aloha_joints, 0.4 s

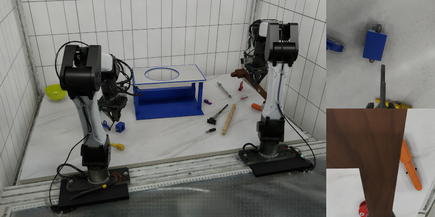R joints -17 101 91 -79 0 -25, 308 -400 147, 0 0 -100, 14 -99 0, 12. L joints -15 80 55 -56 3 12, 245 223 88, 12 -10 -99, -48 -87 3, 11. Camera -759 259 685, 85 -19 -49, -22 -98 0
[-0.269, 1.393, 0.955, -0.979, 0.058, 0.216, 0.12, -0.298, 1.760, 1.580, -1.386, -0.002, -0.438, 0.13]

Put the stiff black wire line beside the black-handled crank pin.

[-0.509, 1.392, 0.956, -0.978, -0.001, -0.046, 0.00, -0.298, 1.760, 1.580, -1.386, -0.002, -0.438, 0.00]
